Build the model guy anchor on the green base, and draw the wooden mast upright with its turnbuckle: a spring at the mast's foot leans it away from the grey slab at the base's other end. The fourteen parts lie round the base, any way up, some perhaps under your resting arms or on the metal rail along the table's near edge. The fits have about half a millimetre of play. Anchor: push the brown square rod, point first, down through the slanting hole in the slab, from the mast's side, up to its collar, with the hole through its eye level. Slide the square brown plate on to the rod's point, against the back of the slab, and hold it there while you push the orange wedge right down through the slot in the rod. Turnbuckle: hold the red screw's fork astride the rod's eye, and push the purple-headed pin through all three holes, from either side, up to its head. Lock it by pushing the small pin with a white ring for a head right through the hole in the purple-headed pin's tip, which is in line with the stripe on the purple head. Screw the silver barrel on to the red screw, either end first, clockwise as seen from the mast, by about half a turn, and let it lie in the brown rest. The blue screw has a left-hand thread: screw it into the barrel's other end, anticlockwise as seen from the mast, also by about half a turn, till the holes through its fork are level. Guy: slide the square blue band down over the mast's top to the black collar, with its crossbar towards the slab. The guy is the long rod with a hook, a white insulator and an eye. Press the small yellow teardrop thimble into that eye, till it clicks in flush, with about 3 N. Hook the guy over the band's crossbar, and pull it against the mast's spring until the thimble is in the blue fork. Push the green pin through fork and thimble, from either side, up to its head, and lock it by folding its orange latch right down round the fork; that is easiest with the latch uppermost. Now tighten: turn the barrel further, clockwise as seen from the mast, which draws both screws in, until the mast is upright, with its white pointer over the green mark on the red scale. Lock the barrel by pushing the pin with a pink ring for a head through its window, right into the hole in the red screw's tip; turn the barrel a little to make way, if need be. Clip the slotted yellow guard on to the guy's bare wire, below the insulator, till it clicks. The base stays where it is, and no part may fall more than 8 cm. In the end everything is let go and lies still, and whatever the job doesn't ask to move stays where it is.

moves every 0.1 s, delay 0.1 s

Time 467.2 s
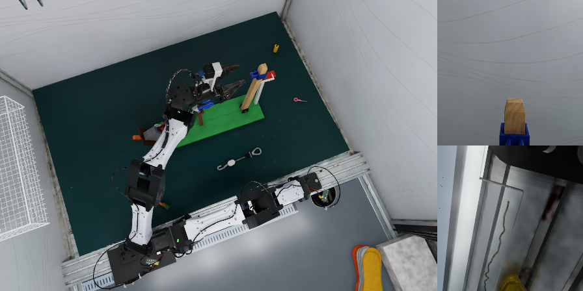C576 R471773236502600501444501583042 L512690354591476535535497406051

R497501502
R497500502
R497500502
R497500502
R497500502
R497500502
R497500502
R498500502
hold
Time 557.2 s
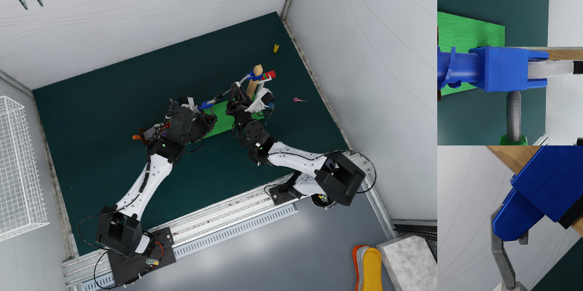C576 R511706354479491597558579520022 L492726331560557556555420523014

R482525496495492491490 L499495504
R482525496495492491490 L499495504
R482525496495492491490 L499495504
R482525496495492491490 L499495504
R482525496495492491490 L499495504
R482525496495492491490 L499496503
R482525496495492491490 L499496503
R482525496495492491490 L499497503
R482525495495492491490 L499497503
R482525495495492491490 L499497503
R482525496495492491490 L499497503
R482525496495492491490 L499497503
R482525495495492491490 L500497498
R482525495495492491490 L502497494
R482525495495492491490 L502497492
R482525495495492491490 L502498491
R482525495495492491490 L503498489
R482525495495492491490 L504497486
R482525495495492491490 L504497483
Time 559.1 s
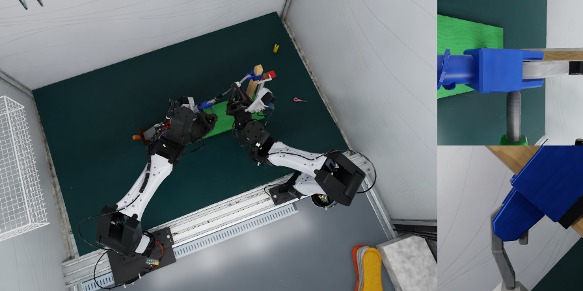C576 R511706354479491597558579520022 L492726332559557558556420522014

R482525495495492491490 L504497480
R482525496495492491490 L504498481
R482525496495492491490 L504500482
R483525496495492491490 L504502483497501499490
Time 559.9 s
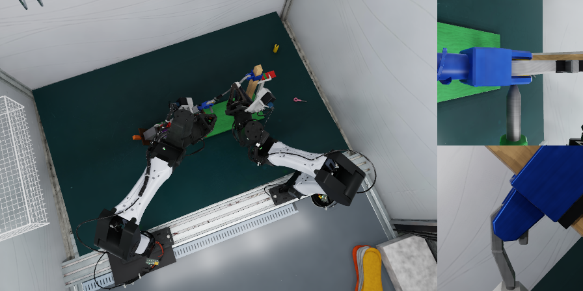C576 R511706354479491597558579520022 L491724331557555561555419520014

R482525496495492491490 L505503483496502499490
R483525496495492491490 L504503483496502499490
R483525496495492491490 L504503483496502499490
R483525496495492491490 L504503483496502499490
R482525496495492491490 L504503483496502499490
R482525496495492491490 L504503483496502499490
R483525496495492491490 L504503485497502499490
R483525496495492491490 L503503489497502500490
R482525496495492491490 L501505493497501501490
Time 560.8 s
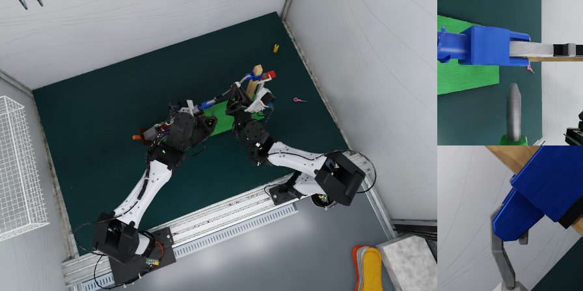C576 R511706354479491597558579520022 L492724329558554561555419520014

R483525496495492491490 L501506495497501501490
R483525496495492491490 L501506496
R482525496495492491490 L501505496
R483525496495492491490 L501505496
R483525496495492491490 L501505496
R483525496495492491490 L501505496
R482525496495492491490 L501505496
R483525496495492491490 L501504496
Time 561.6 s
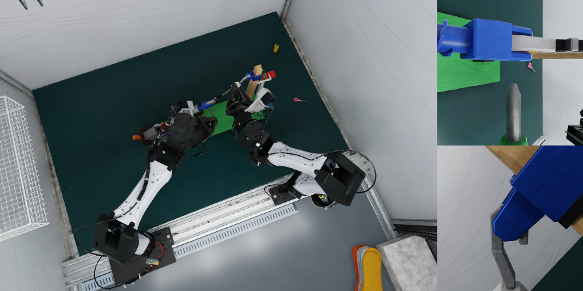C576 R511706354479491597558579520022 L492724328558555560555419521014

R483525496495492491490 L501503497
R483525496495492491490 L501502498
R483525496495492491490
R483525496495492491490
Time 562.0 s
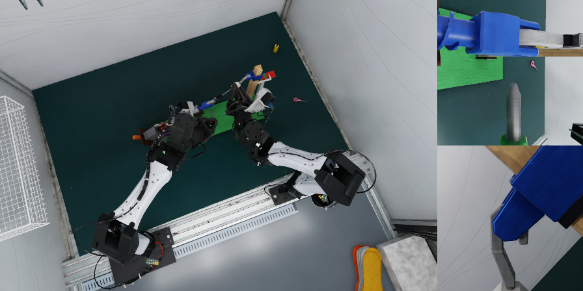C576 R511706354479491597558579520022 L492725327558556559555420522014

R483525496495492491490
R483525496495492491490 L502501502501498500490
R483525496495492491490 L503500505502496501490
R483525496495492491490 L501500508502497501490
R482525496495492491490 L498500511502497501490
R482525496495492491490 L496499513502497500490
R483525496495492491490 L498499512
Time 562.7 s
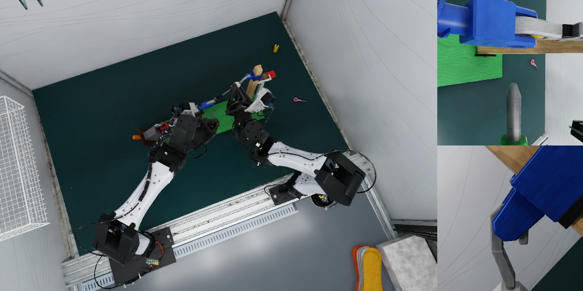C576 R511706354479491597558579520022 L493725327558556559556420522014

R483525496495492491490 L499499512
R483525496495492491490 L499499512
R483525496495492491490 L499499512
R483525496495492491490 L499499512
R483525496495492491490 L499499512
R483525496495492491490 L499499510
R483525496495492491490 L498499508
R483525496495492491490 L498499505
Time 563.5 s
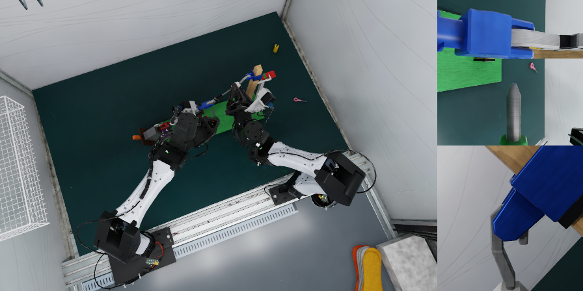C576 R511706354479491597558579520022 L494725328557556560556420522014

R483525496495492491490 L498498503
R483525496495492491490 L499499503
R483525496495492491490 L499499503
R483525496495492491490 L499499503
R482525496495492491490 L499499502
R483525496495492491490 L499499502
R483525496495492491490 L499499502
R483525496495492491490 L499499502
R483525496495492491490 L499499502
R483525496495492491490 L499500502
R483525496495492491490 L499500502
R483525496495492491490
R483525496495492491490
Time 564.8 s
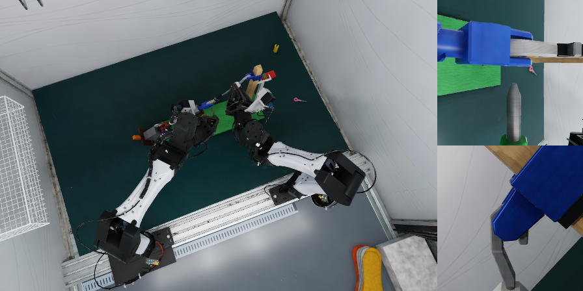C576 R511706354479491597557579520022 L493725329557555561555420522014

R483525496495492491490
R483525496495492491490
R483525496495492491490
R483525496495492491490
R483525496495492491490
R483525496495492491490 L498499500499500501490
R483525496495492491490 L496499500498501501490
R483525496495492491490 L497500499
R483525496495492491490 L497504497497501501490
R483525496495492491490 L500507494497502502490
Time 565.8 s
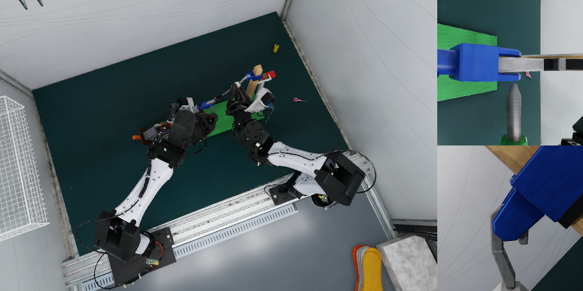C576 R511706354479491597557579520022 L492723331556554563554419521014

R483525496495492491490 L500508494497502502490
R483525496495492491490 L500507494497502502490
R483525496495492491490 L500507494497502502490
R483525496495492491490 L501507494497502502490
R483525496495492491490 L501506495497502501490
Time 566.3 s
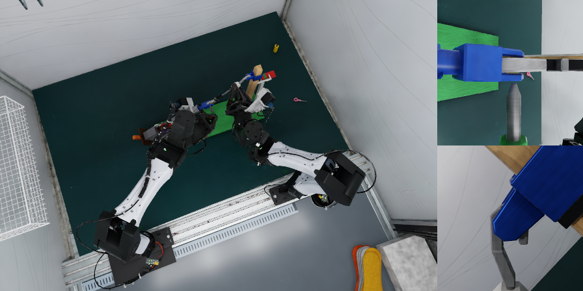C576 R511706354479491597557579520022 L492723331556555562555419522014

R483525496495492491490 L501506495498502501490
R483525496495492491490 L501506495498502501490
R483525496495492491490 L501506495498502501490
R483525496495492491490 L501505495498502501490
R483525496495492491490 L501506495498502501490
R483525496495492491490 L501506495498502501490
R483525496495492491490 L500506495498502501490
R483525496495492491490 L500505495498502501490
R483525496495492491490 L500506495498501502490
R483525496495492491490 L500506495
R483525496495492491490 L500506495
R483525496495492491490 L500506495498501502490
R483525496495492491490 L500505495498502501490
R483525496495492491490 L500505496
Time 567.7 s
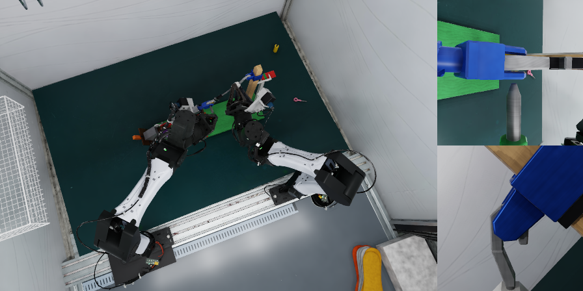C576 R511706354479491597557579520022 L492724331556555562555419522014

R483525496495492491490 L501504496
R483525496495492491490 L500503497
R483525496495492491490 L500503497
R483525496495492491490 L500503497
R483525496495492491490 L500503497
R483525496495492491490 L500503497
R483525496495492491490 L500503498
R483525496495492491490 L500503498
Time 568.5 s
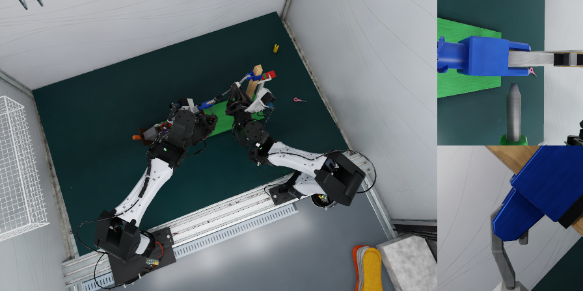C576 R511706354479491597557579520022 L492724330556556561555420522014

R483525496495492491490 L500502498
R483525496495492491490 L500502499
R483525496495492491490 L499502499
R483525496495492491490 L499502499
R483525496495492491490 L500502499
R483525496495492491490 L499502499
R483525496495492491490 L499502499
R483525496495492491490 L499502499
R483525496495492491490 L499502499
R483525496495492491490 L499502499
R483525496495492491490 L499502499
R483525496495492491490 L499502499
R483525496495492491490 L499502499
R483525496495492491490
R483525496495492491490
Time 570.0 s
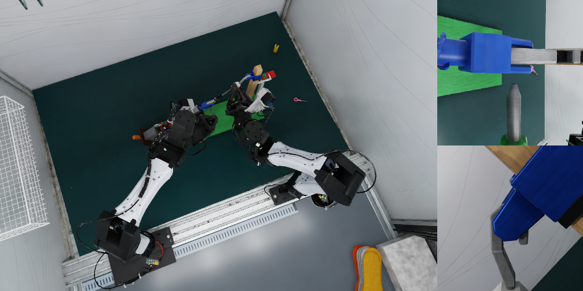C576 R511706354479491597557579520022 L492724330557556560556420522014

R483525496495492491490
R483525496495492491490
R483525496495492491490
R483525496495492491490 L499500502
R483525496495492491490 L498500504
R483525496495492491490 L499500503
R483525496495492491490 L500500503
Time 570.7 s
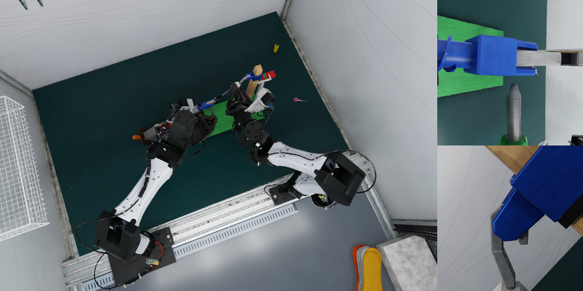C576 R511706354479491597557579520022 L491725330556557560556420523014

R483525496495492491490 L502500502
R483525496495492491490 L502500502
R483525496495492491490 L502500502
R483525496495492491490 L502500502
R483525496495492491490 L502500502
R483525496495492491490 L501499502
R483525496495492491490 L501498502
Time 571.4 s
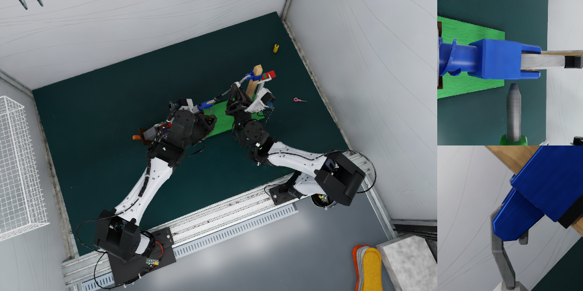C576 R511706354479491597557579520022 L491725330556557560556420523014

R483525496495492491490 L501496501
R483525496495492491490 L501496501
R483525496495492491490 L501496501
R483525496495492491490 L501496501
R483525496495492491490 L501496501
R483525496495492491490 L501496501
R483525496495492491490 L501496501
R483525496495492491490 L501496501
R483525496495492491490 L501496501
R483525496495492491490 L501497501
R483525496495492491490
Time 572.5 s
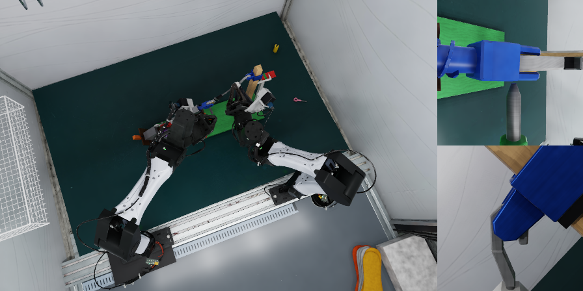C576 R511706354479491597557579520022 L491725330556557560556420523014

R483525496495492491490
R483525496495492491490
R483525496495492491490
R483525496495492491490 L500500502
R483525496495492491490 L499500504
R483525496495492491490 L498500505
R483525496495492491490 L497501505
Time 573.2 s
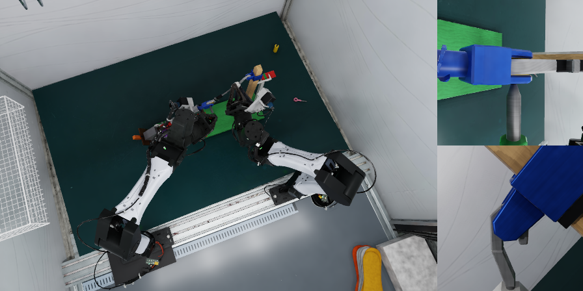C576 R511706354479491597557579520022 L492724331557556560556420522014

R483525496495492491490 L497502504
R483525496495492491490 L496501503
R483525496495492491490 L497501503
R483525496495492491490 L497501502
